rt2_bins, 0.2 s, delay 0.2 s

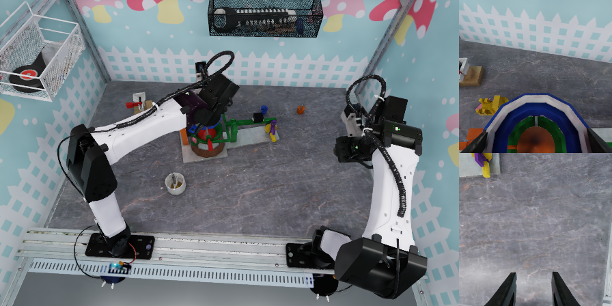R 238 -337 230, 49 8 -87, 15 -99 -1, 32. L 395 72 258, 83 20 -52, 23 -97 0, 78. Camera -198 -32 845, 56 2 -83, 5 -100 1

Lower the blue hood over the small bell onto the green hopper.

0 128 128 128 128 128 128 164 128 128 128 128 128 128 152
